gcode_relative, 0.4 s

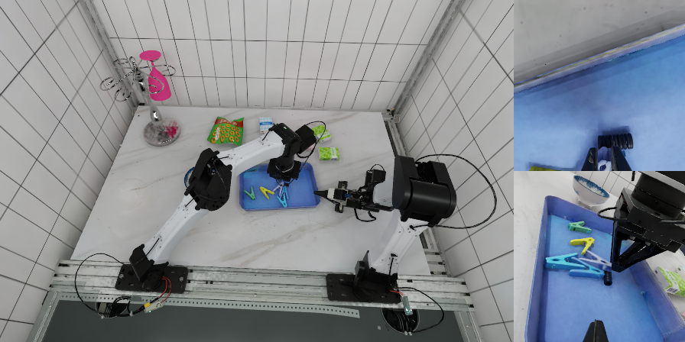R 285 -193 52, 26 95 -18, 87 -15 46, 0. L 347 -79 36, 10 -4 -99, -23 -97 2, 11. Camera -176 -15 833, 57 3 -82, 5 -100 -1

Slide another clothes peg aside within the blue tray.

T2 G91 G1 X3.8 Y4.2 Z9.3 A0.4 B-0.1 C0.0 S7.8
